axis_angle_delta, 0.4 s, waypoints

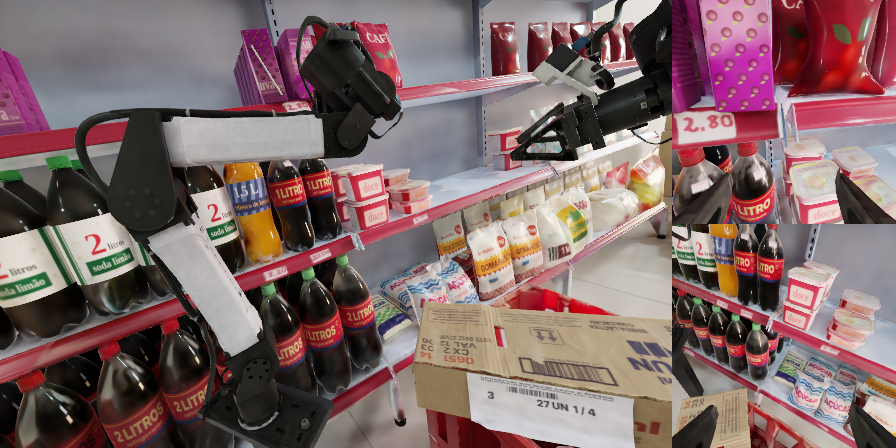R 338 -87 752, 22 93 -28, 97 -18 14, 91. L 324 223 879, 75 66 8, 66 -75 0, 73. Camera -210 -28 813, 83 48 -28, 45 -88 -19

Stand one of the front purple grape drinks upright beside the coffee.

right position: 0.0 0.0 0.0; rotation: -0.42 -0.56 -0.72 0.1; gripper: 9.2
left position: -1.9 1.6 8.3; rotation: 0.83 -0.53 -0.19 8.0; gripper: 7.4
